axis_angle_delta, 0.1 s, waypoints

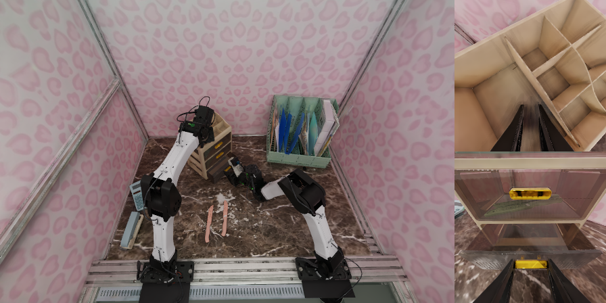R 445 58 58, 67 69 -28, 72 -70 -1, 49. L 507 179 244, 63 9 -77, 16 -99 1, 23. Camera -119 63 884, 64 0 -77, -1 -100 -1

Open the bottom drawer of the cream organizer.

right position: -2.9 -3.0 0.2; rotation: -0.36 0.22 0.91 0.6; gripper: 0.5
left position: -0.3 0.2 -1.4; rotation: 0.13 0.99 0.00 3.4; gripper: 2.3
